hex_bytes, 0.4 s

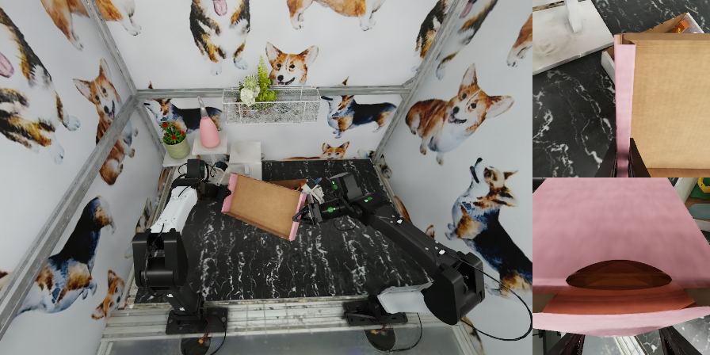R 114 659 381, -84 53 5, 49 72 49, 64. L -156 714 529, 49 73 47, 83 -23 -50, 9. Camera 895, 0 76 65, 100 0 0

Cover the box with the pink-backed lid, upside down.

8107DA7F68187E77FC4C07FB8047FC8027FF7F0FFF
